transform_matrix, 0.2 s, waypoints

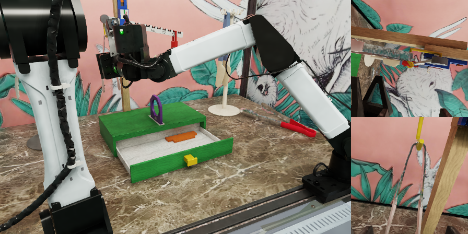R 451 150 274, 100 6 -5, 6 -99 11, 65. L 437 232 361, 58 -80 -19, 19 -9 98, 48. Camera -320 291 410, 84 -37 -38, -40 -91 0
right matrix: 0.042 0.062 0.997 0.451 0.113 -0.992 0.057 0.150 0.993 0.110 -0.048 0.274; gripper: 0.065
left matrix: 0.794 0.194 0.576 0.437 0.599 -0.091 -0.795 0.232 -0.102 0.977 -0.189 0.361; gripper: 0.048

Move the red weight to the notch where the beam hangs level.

right matrix: 0.044 0.060 0.997 0.449 0.102 -0.993 0.055 0.150 0.994 0.100 -0.050 0.280
left matrix: 0.793 0.195 0.577 0.437 0.600 -0.088 -0.795 0.232 -0.104 0.977 -0.187 0.361; gripper: 0.047
